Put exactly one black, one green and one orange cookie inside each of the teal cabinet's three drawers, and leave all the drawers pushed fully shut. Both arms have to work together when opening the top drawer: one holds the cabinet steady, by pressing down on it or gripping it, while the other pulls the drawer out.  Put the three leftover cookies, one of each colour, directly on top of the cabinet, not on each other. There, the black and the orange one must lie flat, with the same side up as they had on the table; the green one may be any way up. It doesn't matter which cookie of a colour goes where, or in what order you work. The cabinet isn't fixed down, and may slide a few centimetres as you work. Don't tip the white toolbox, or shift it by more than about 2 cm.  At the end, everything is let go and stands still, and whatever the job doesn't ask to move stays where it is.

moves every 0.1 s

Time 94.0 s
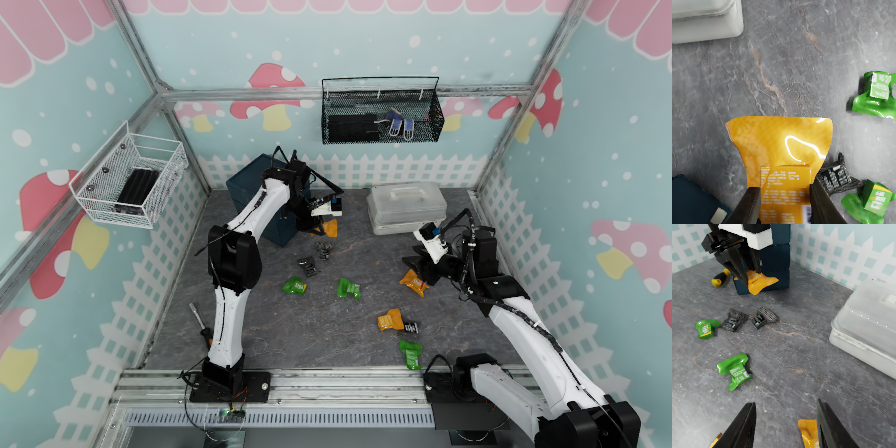C551 R550661355438548562571500571044 L488680390548588504505501400030

L476465512498471495490
L474463513499470495490
L473461514500470496490
L472460515501470496490
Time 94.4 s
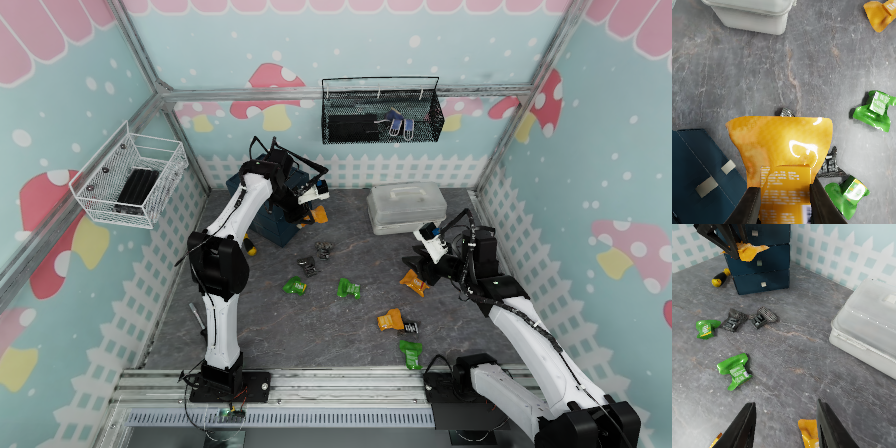C551 R550661355438548562571500571044 L479668392549585516532499405030

L470459515501470497490
L468459516502469498490
L466459516502469498490
L464461516502469499490
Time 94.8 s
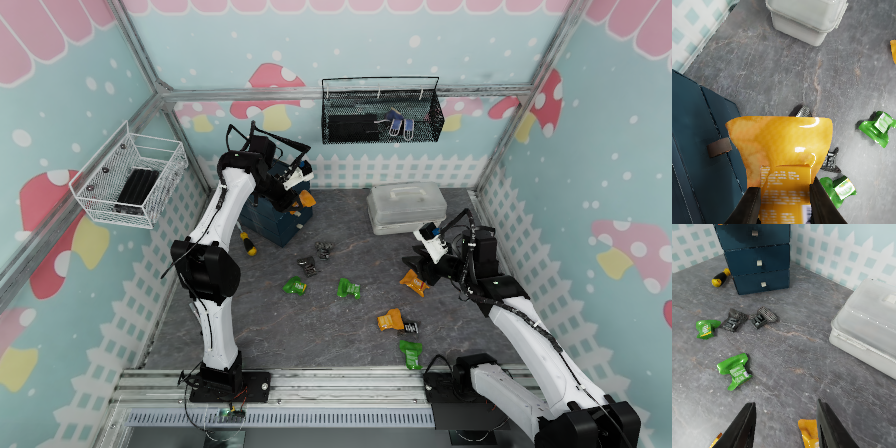C551 R550661355438548562571500571044 L470656395546584530557499418030

L463463516502469499490
L460468516502468500490
L458473515501468500490
L454482516500469501490
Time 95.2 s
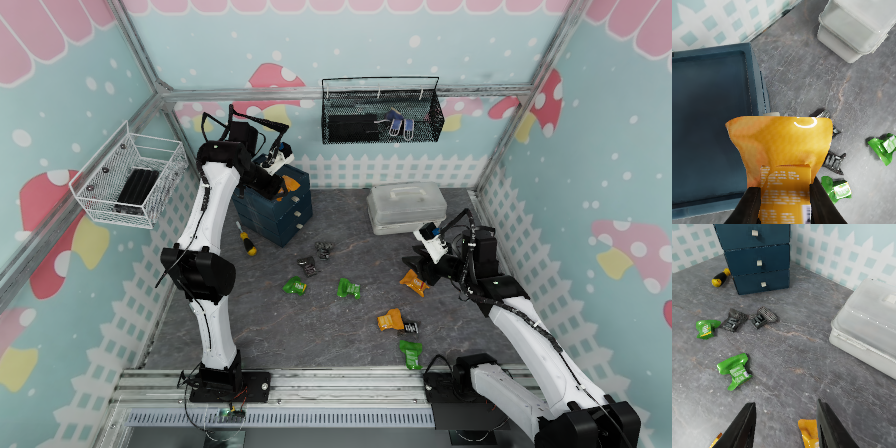C551 R550661355438548562571500571044 L459645398536583543577499437030

L451488518500469502490
L462498517499476502490
L471515520497480502490
L478528525495484503490
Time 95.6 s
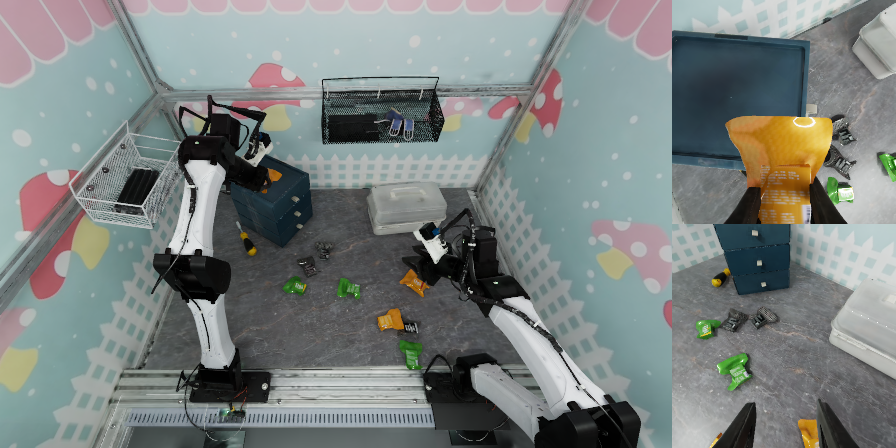C551 R550661355438548562571500571044 L449641400526583550589499454030

L485537527495488503490
L490541529495491503490
L494537528497493503490
L497531528499495503490
